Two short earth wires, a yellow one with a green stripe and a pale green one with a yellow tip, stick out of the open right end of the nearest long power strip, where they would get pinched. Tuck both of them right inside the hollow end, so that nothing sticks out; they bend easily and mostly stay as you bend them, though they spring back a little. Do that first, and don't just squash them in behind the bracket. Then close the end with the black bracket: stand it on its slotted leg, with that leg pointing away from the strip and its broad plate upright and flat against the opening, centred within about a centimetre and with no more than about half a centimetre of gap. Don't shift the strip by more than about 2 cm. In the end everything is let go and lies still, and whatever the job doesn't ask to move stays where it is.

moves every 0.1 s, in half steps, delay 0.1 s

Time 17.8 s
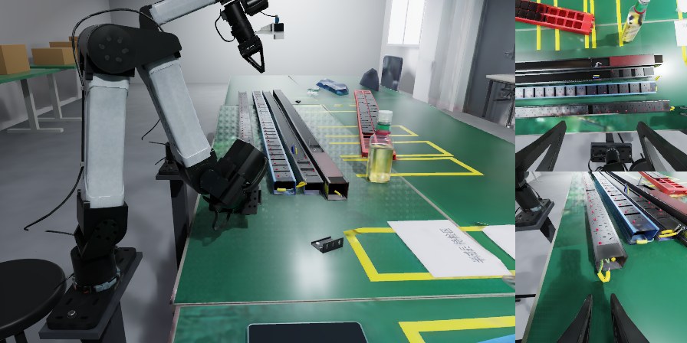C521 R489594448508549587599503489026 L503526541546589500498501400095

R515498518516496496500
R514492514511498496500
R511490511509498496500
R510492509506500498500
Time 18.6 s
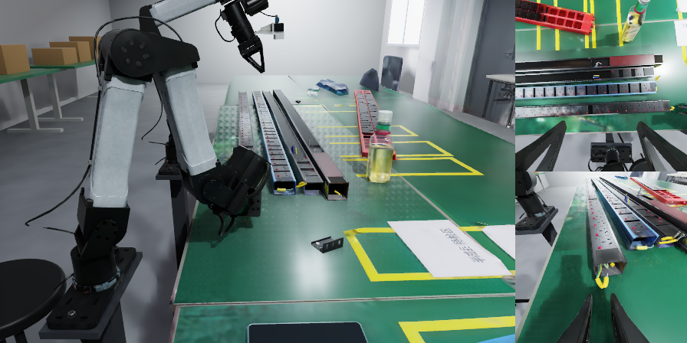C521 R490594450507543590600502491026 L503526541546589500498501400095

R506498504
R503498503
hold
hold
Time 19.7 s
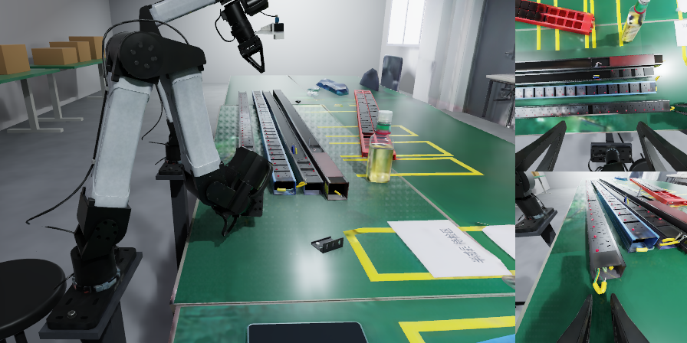C521 R491595452507542591600503492026 L503526541546589500498501400095

R504502516
R506500510
R506502504
R503502503
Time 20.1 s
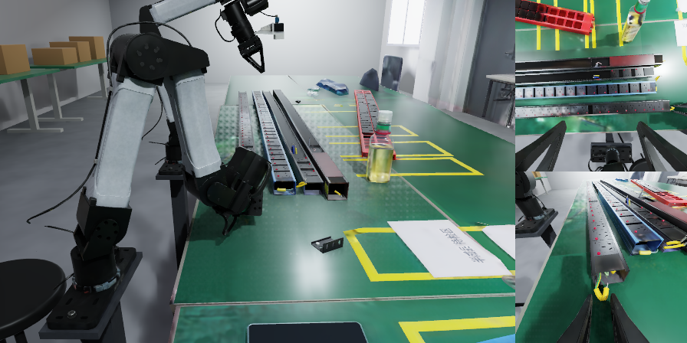C521 R491595454506541591600502492026 L503526541546589500498501400095

R503504501
R503504501
R501504502
hold
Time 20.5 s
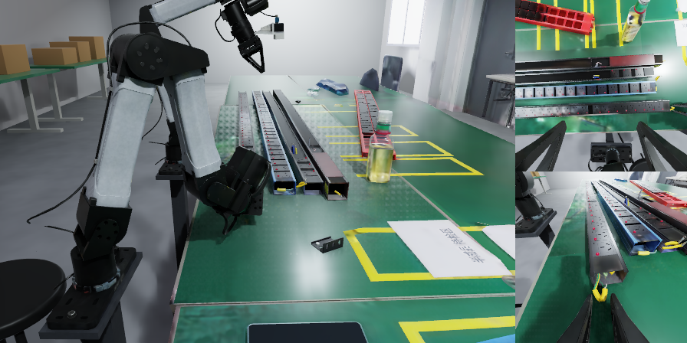C521 R491595454507541591600501491026 L503526541546589500498501400095

hold
hold
hold
hold
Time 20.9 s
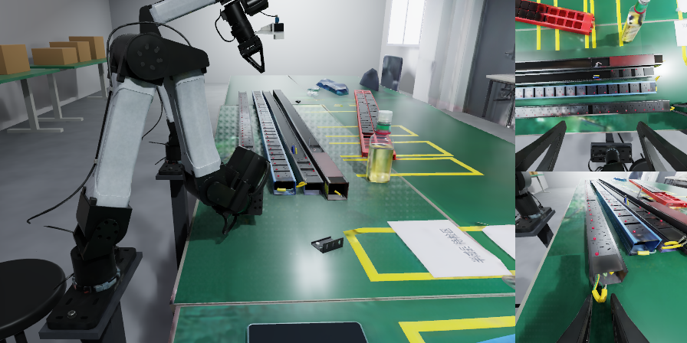C521 R491595454508542591600501491026 L503526541546589500498501400095

hold
R496502501501498502495
R497502503501498502495
R497500503501498502475
R498498505500498500478
R498496505502498499488
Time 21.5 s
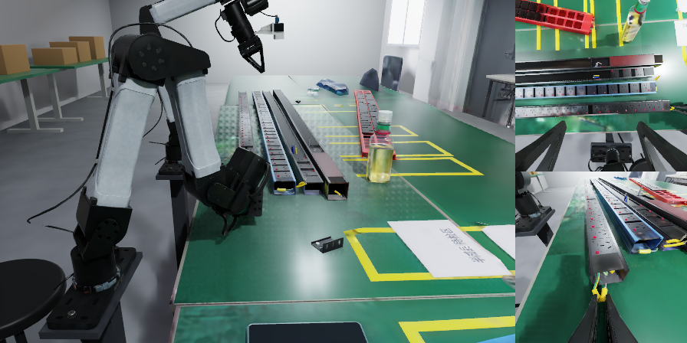C521 R491596454508542590600501491013 L503526541546589500498501400095

R500496504502500499488
R500496504502500499488
R506496510
R510496515504498499490
R514496520
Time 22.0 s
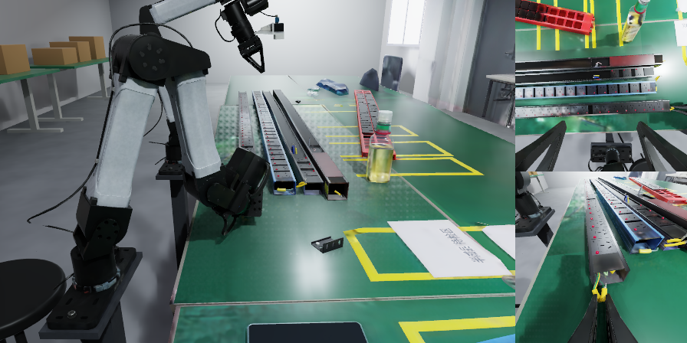C521 R491596455508542590600502490013 L503526541546589500498501400095

R514492520505498496490
R513486523507498495490
R512484525508496493490
R513484529508496493490
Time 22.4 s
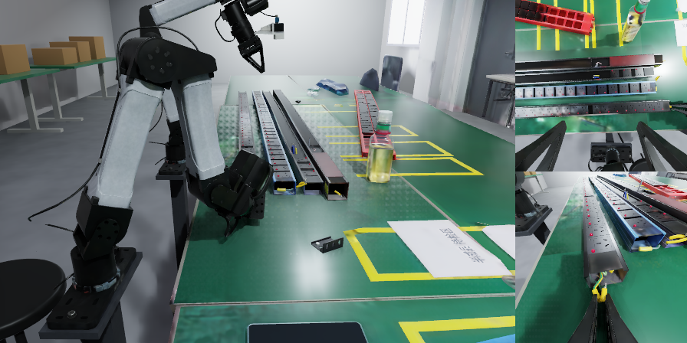C521 R492598456507543590599504490013 L503526541546589500498501400095

R516482530508496493490
R514480525508498493490
R509480518508498493490
R508480514508498493490
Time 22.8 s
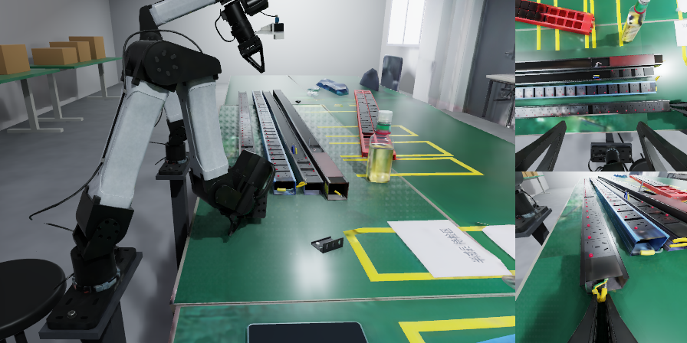C521 R493598458507542590600504491013 L503526541546589500498501400095

R509482512506498493490
R508484510506498493490
R509486507504500494490
R507488506505500496490
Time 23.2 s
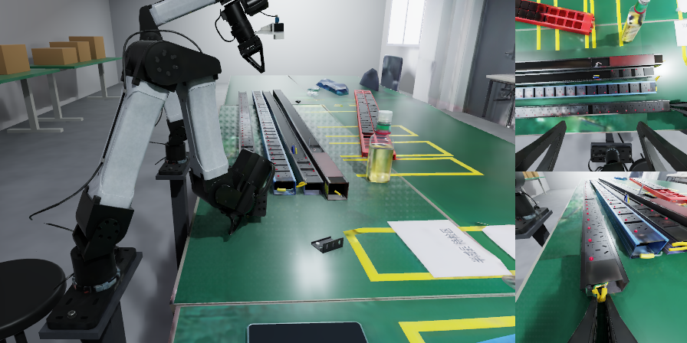C521 R493597459507541591600503491013 L503526541546589500498501400095

R504490505
R504492505
R503496503
hold
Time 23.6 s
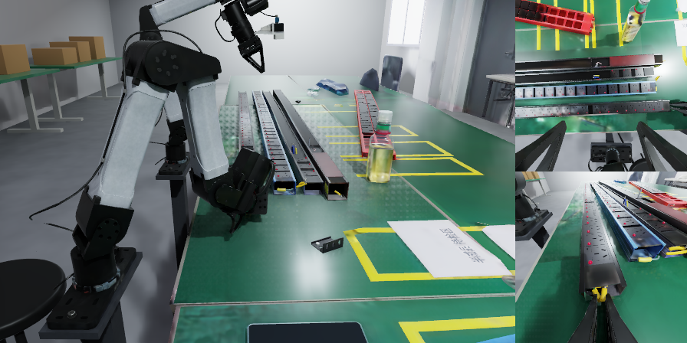C521 R494596460507540591600502491013 L503526541546589500498501400095

hold
hold
hold
hold
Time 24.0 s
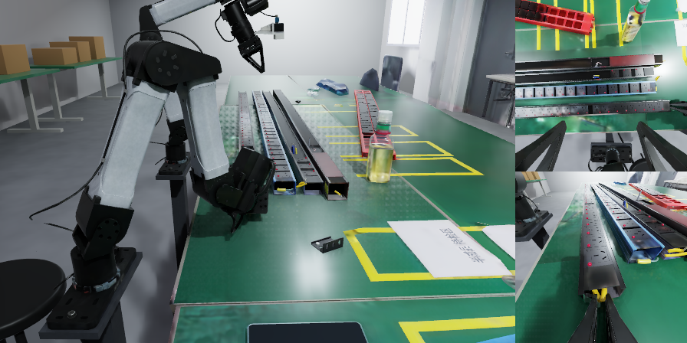C521 R494596460508539592600501491013 L503526541546589500498501400095

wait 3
R500502504
R500502511500500500490
R502504516
R502506521502500499490
R502506521
R500506522
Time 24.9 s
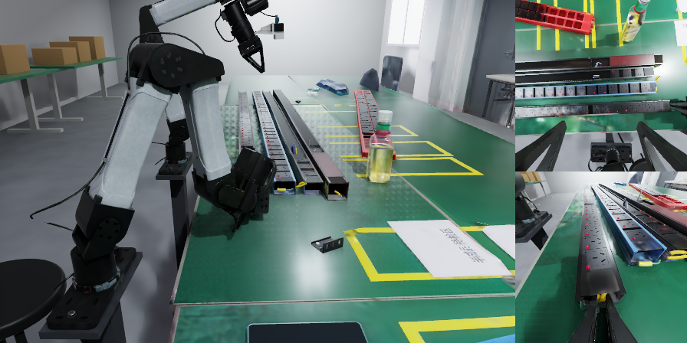C521 R495597462507538592600502492013 L503526541546589500498501400095

R499504520502500499490
R497504520
R496504523504498499490
R496502523
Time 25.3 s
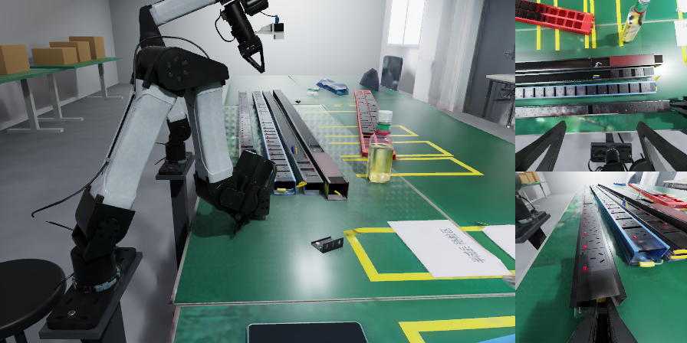C521 R495598463508538592600502491013 L503526541546589500498501400095

R495498521
R493496520
R493496520
R493496520
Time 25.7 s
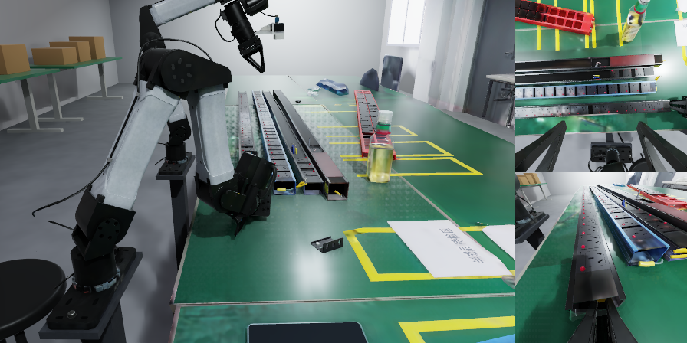C521 R496599463508537592599503490012 L503526541546589500498501400095

R493496520
R493496520
R493494520
R493494520
R493494520
R493494520
R493494520
R492494518
R492494518
R493494520
R493494520
R495496510500498496514
R495498504500498496508
R496498501500498496506
R498504494
R500506494
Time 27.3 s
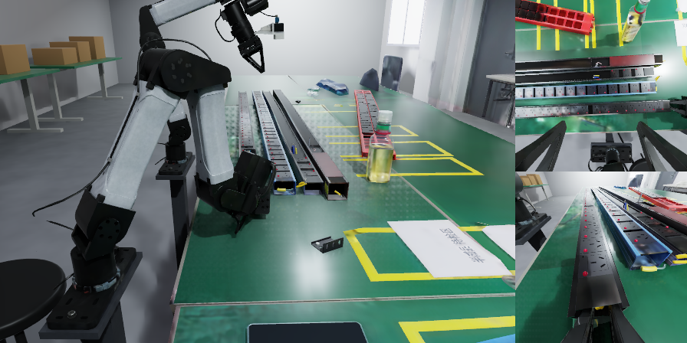C521 R495598465507536593600502492021 L503526541546589500498501400095

R498506488
R497506482
R497506482
R493506477
R494506472
R494506474
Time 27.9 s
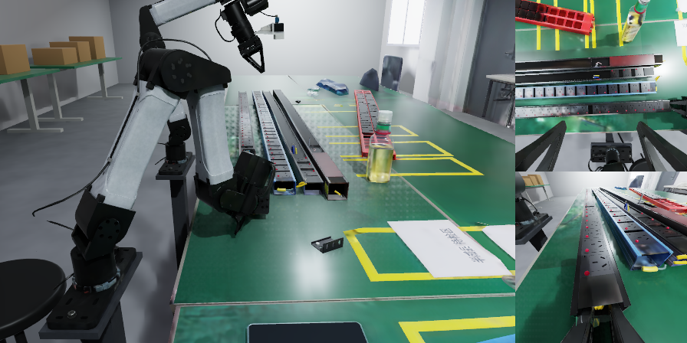C521 R495598464506536593600501493021 L503526541546589500498501400095

R498504477
R500502483
R498502484
R498502484
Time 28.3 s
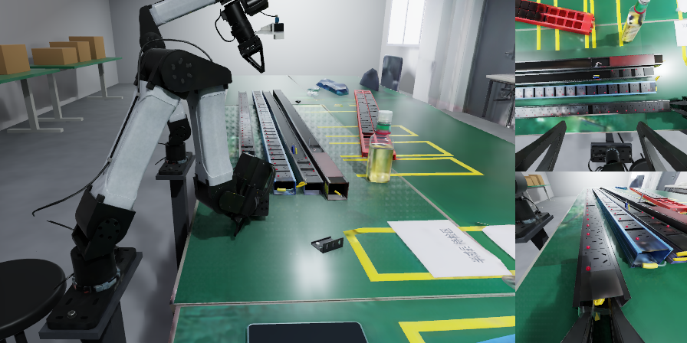C521 R495598463506536593600501493021 L503526541546589500498501400095

R498502484
R499502487
R500498494
hold
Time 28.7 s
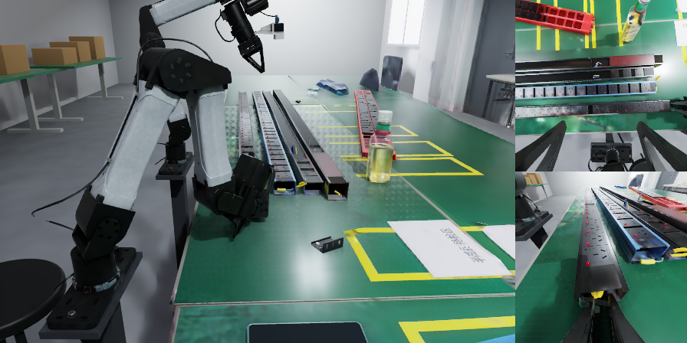C521 R495598462507536593600501492021 L503526541546589500498501400095

hold
R497504499
R497504499
hold
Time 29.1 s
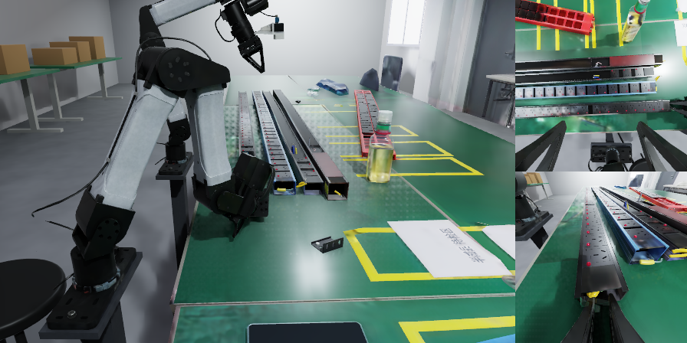C521 R494598461507536593600501492021 L503526541546589500498501400095

hold
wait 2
R500498489
R500496478
R495490472501502502491
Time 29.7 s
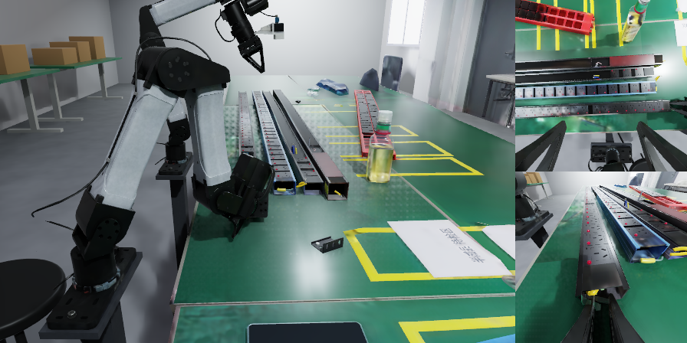C521 R494598460507537593600501492021 L503526541546589500498501400095

R488484475503502501491
R483486483503500501495
R482484488502500499495
R486482491504502499495
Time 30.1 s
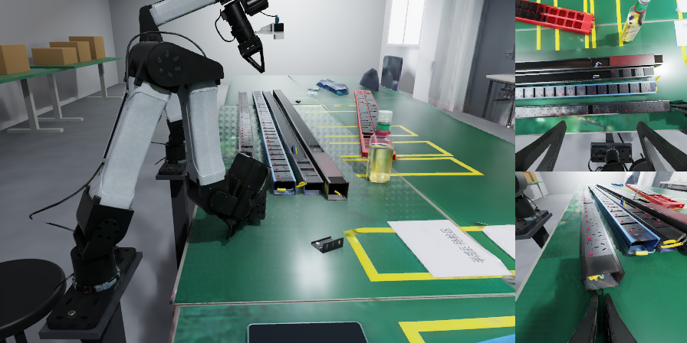C521 R493597456510538592599502489010 L503526541546589500498501400095

R491486499
R498492511
R504496520
R505498517
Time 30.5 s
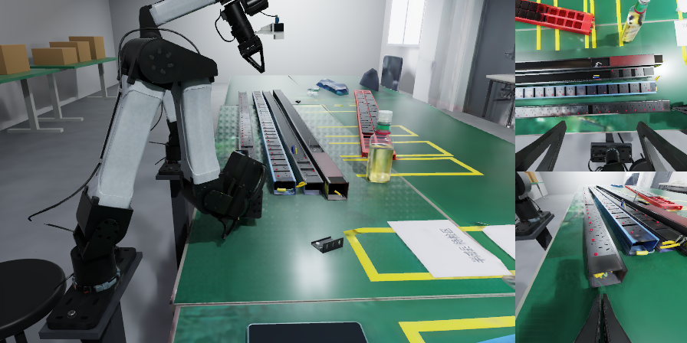C521 R492596455511537592599501488005 L503526541546589500498501400095

R502498516
R503498514
R505500513
R502500512
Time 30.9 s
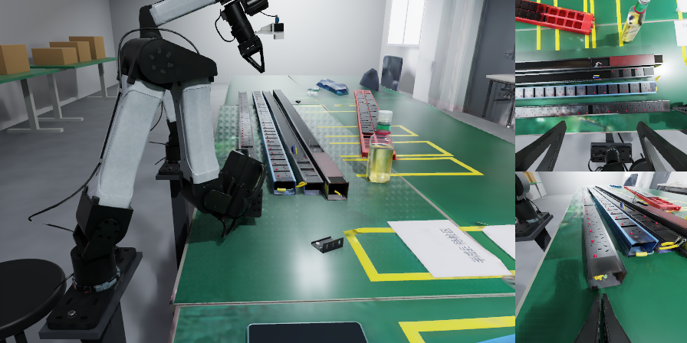C521 R492595455511537592599501487005 L503526541546589500498501400095

R502500512
R502500512
R503502507
R503502503
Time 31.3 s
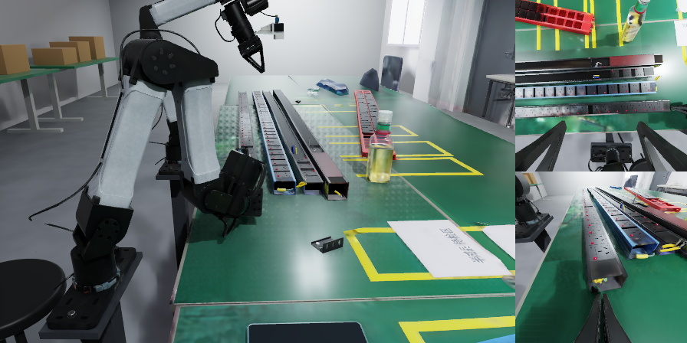C521 R492595457511536592599501488005 L503526541546589500498501400095

hold
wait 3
R498500507
R498500516
R496502523
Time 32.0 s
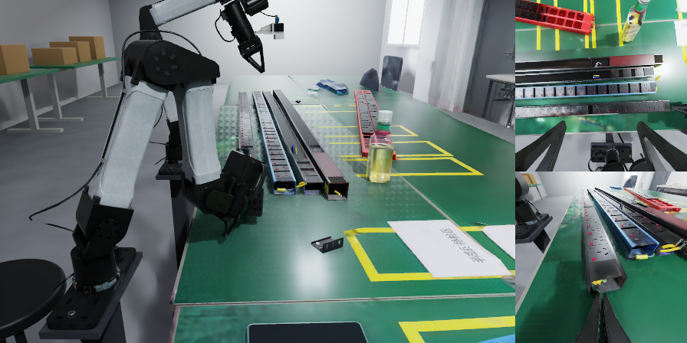C521 R492595457511536593599501487005 L503526541546589500498501400095

R497502525
R499504520
R505502517
R507504517
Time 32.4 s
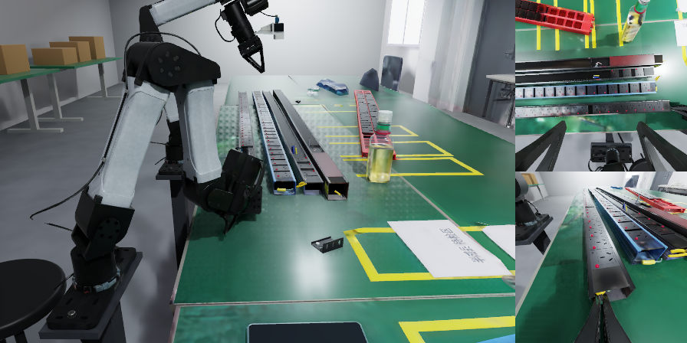C521 R492596461511536593599501488005 L503526541546589500498501400095

R507504517
R502502521
R499498524
R494494524
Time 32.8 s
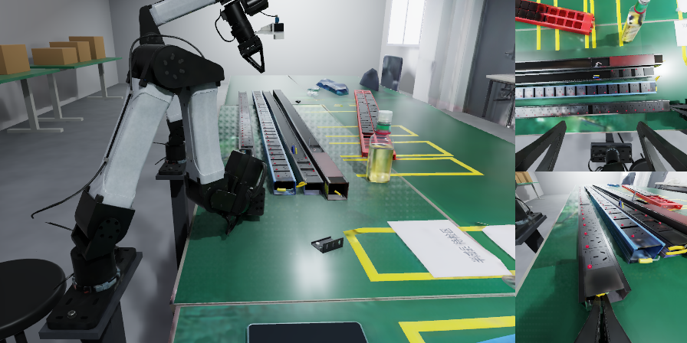C521 R494597462514538592599501485005 L503526541546589500498501400095

R491492521502494499500
R485492517502492499500
R481494516503490501500
R478494515503488501500
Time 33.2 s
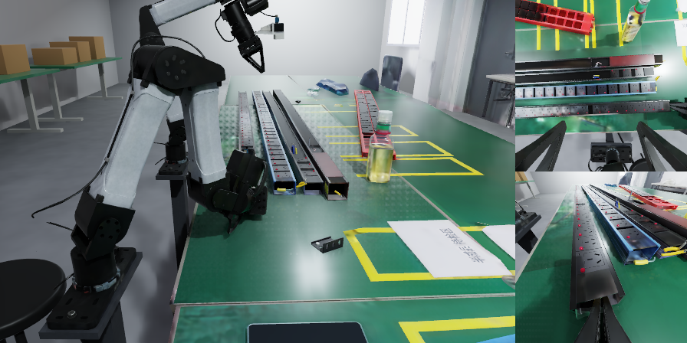C521 R496597463516538591598500483005 L503526541546589500498501400095

R478494515503490501500
R480494514503490501500
R479494512503490501500
R481494512503490501500
R481494512503490501500
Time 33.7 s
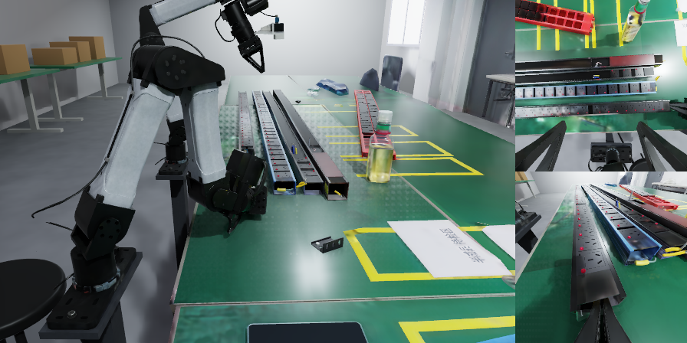C521 R495598463516538591599500483005 L503526541546589500498501400095

R483494511503490501500
R483494511503490501500
R482494509503490501500
R481494507503492501500
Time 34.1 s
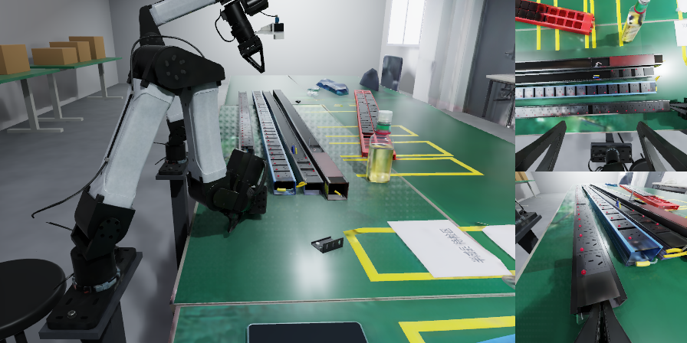C521 R495597464515538591599500484005 L503526541546589500498501400095

R490496502503494501500
R500492500
R500492500
R500492500
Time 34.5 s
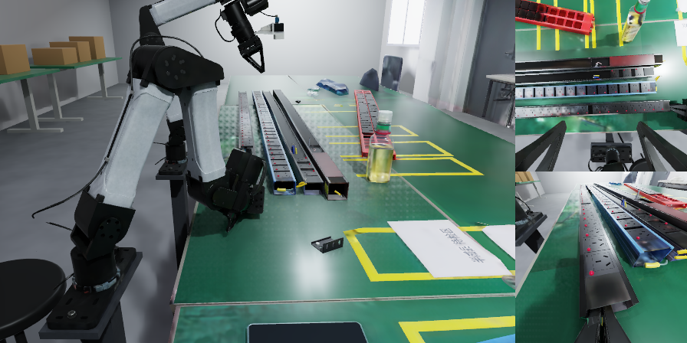C521 R493598465512538592599502487005 L503526541546589500498501400095

R500492500
R500492500
R500492500
R500492500
R500492500
R500492500
R500492500
R502494493503500497505
R504496488503500497505
R507494467
R512494453
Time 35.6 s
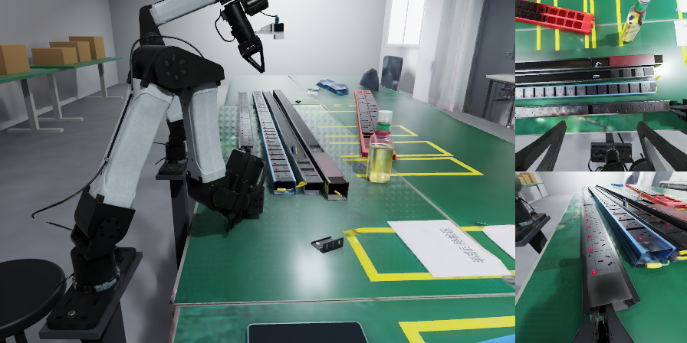C521 R492597464509537592599503489008 L503526541546589500498501400095

R519488439490504497506
R525486432478510500506
R533484429462512502511
R536488426448514505508
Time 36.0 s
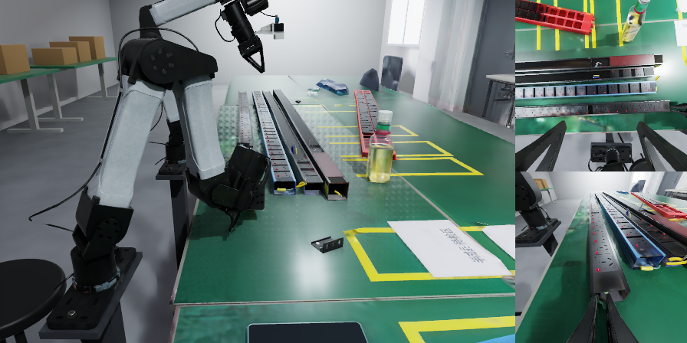C521 R492590459505533594600500495016 L503526541546589500498501400095

R538508421436516512512
R532528412428518519508
R519556417434520524505
R506576427444522522500
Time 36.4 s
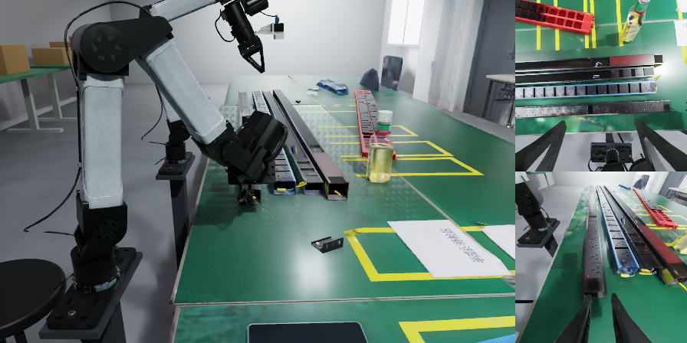C521 R498577455505543590600494497029 L503526541546589500498501400095

R499580438454522520500
R506568444460522513500
R513558450467522509500
R516552453468520506500
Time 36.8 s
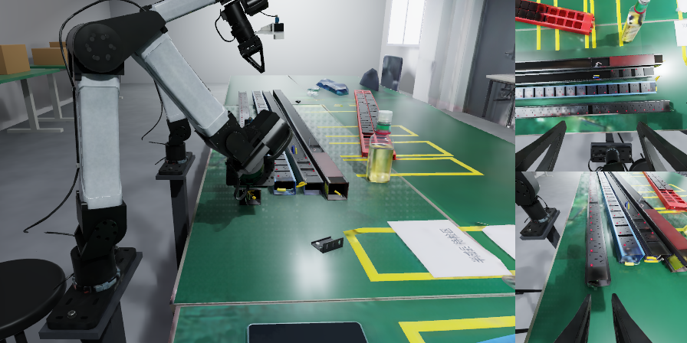C521 R496581452502552585600500497029 L503526541546589500498501400095

R516544459472520505500
R514538464475516503500
R511528474481512501500
R511518483487510499500
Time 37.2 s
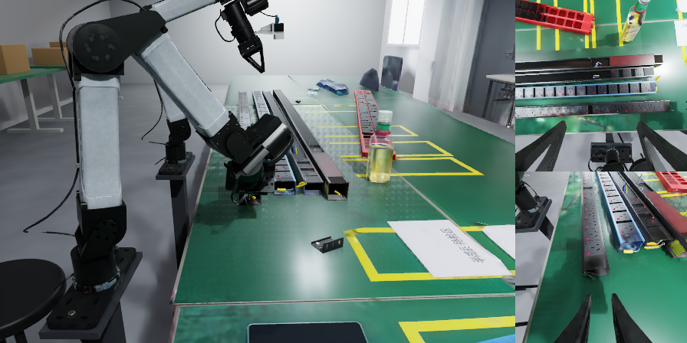C521 R497585448505559580600503493029 L503526541546589500498501400095

R509510490493506498500
R507504495
hold
hold
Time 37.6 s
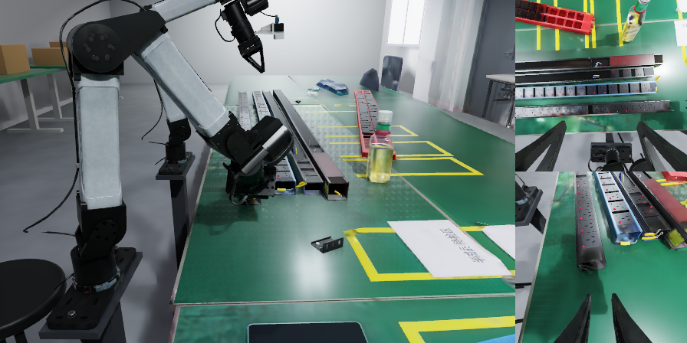C521 R498587447507563577599502489029 L503526541546589500498501400095

hold
hold
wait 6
R510494492486494497500
R522490481472488494500
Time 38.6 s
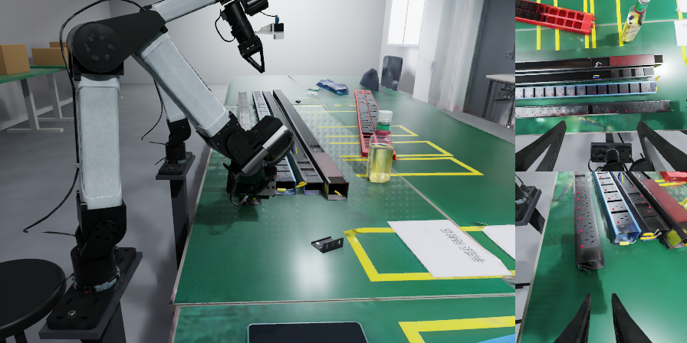C521 R498587446508564577599501489029 L503526541546589500498501400095

R536484471460484492508
R539490463451484491508
R527512453444482498508
R515526445437482503500
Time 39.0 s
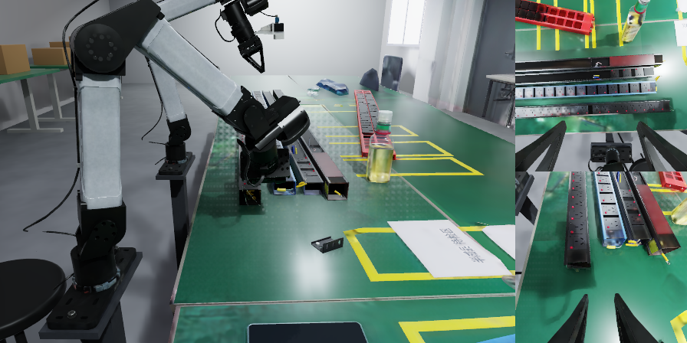C521 R506580445509572569599491496037 L503526541546589500498501400095

R514526441437482503506
R515520438436482501500
R517520438436482501506
R517520440436482501500
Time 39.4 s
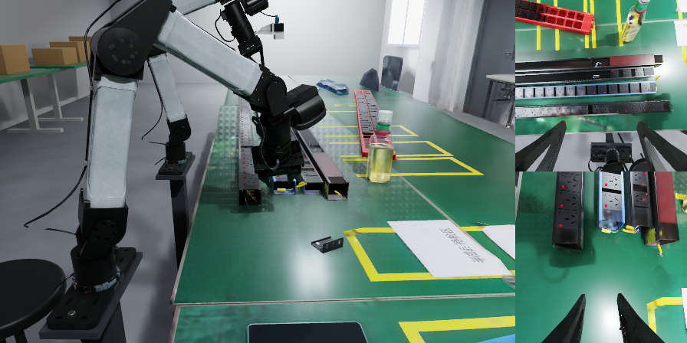C521 R512579440508586550599487507045 L503526541546589500498501400095

R517520440436482501506
R517520438436482501500
R517518440438480501506
R514518443438480501500
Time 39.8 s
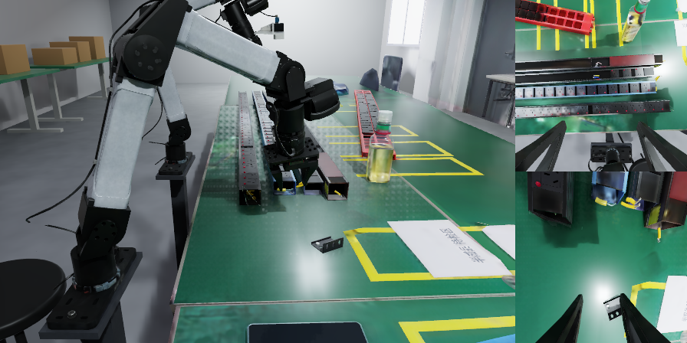C521 R519578434510596528597485517052 L503526541546589500498501400095

R513520446436478501506
R514520447435478499500
R516520447435478499506
R519518445435478499500
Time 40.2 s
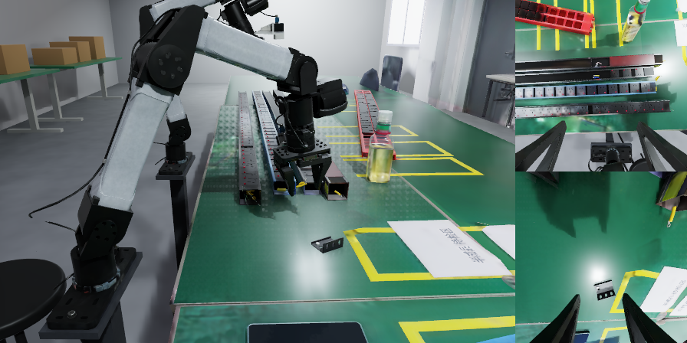C521 R525579428513599505595486529059 L503526541546589500498501400095

R521516444435478499506
R522514446437478497505
R521514444437478497506
R519514445439478498500
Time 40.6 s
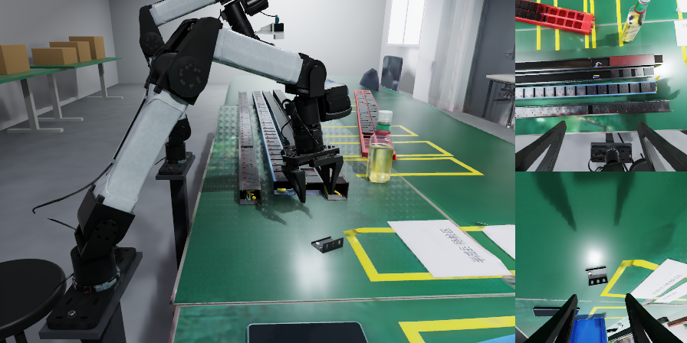C521 R531581423518597482591491540066 L503526541546589500498501400095

R513510456451484500500
R507514458463488504500
R503514464474492504500
R502516467481494505500
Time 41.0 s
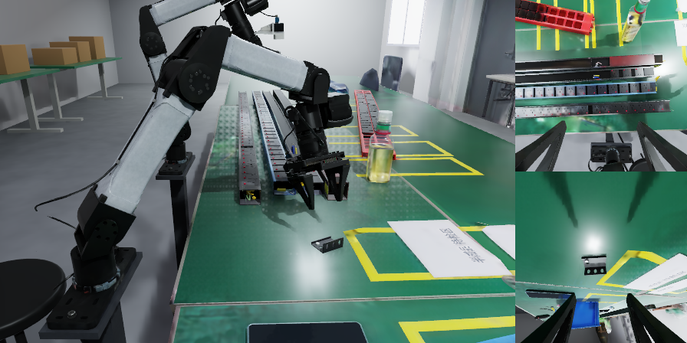C521 R534582418522592468588495547069 L503526541546589500498501400095

R502520467483496507500
R500524468484496508500
R499526464484498508500
R498528467484498508500
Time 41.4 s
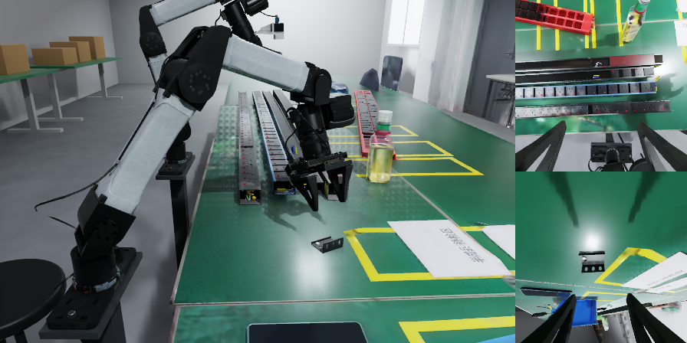C521 R536582417523592467587495549069 L503526541546589500498501400095

R496528467484498508500
R494524474484498508500
R491522478486498508500
R490520480486498508500
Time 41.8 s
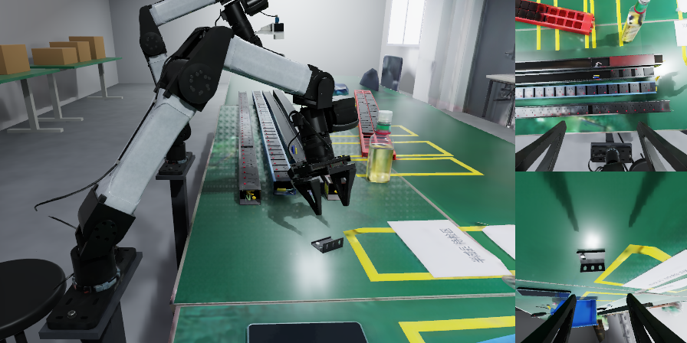C521 R537583415524591467587495549069 L503526541546589500498501400095

R488520481484498508500
R488518481484498508500
R488518479484498508500
R486516482487498510500
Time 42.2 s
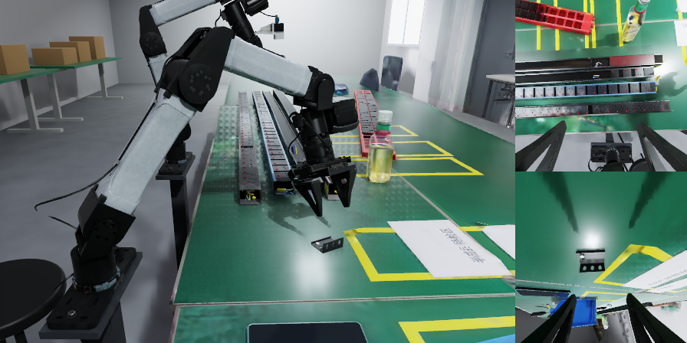C521 R537584414524591466587496549069 L503526541546589500498501400095

R488512485490500508500
R490506491494500507500
R494502496
hold
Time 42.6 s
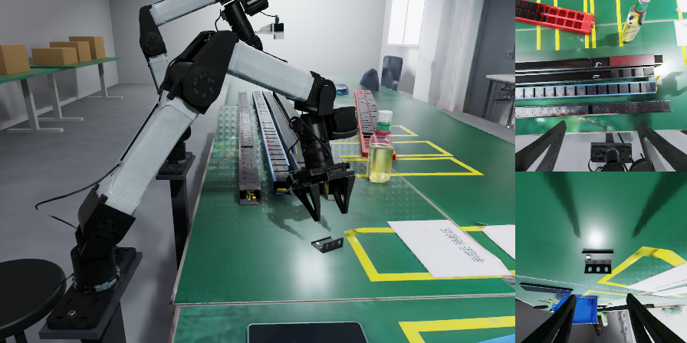C521 R536586412521590461587502550069 L503526541546589500498501400095

hold
R503498503
R503498503
R503498503
R503498503
R503498503
R503498503
R503498503
R503498503
R503498503
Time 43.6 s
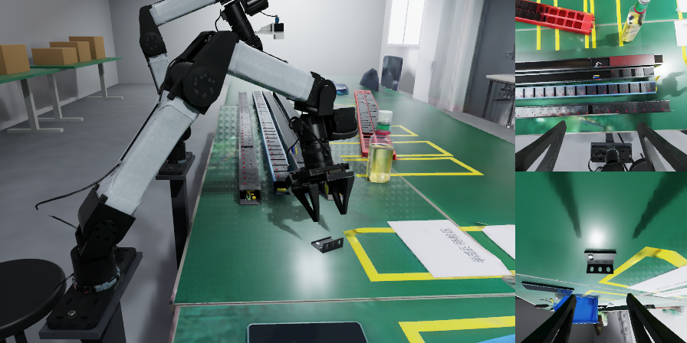C521 R535586412520590461587502550069 L503526541546589500498501400095

hold
hold
hold
hold
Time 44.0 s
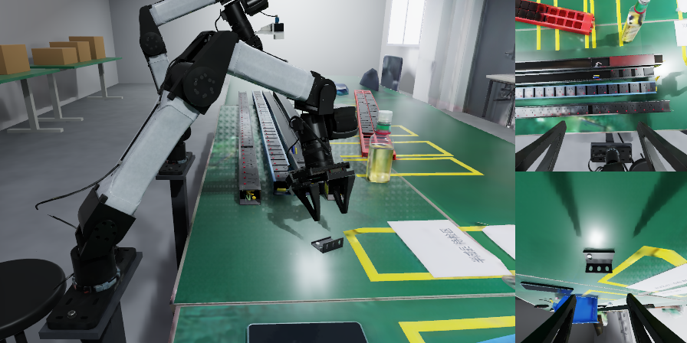C521 R536586412520590461587502550069 L503526541546589500498501400095

R502522493
R505540485502502499500
R504544483
R502548482
R502542489500502500500
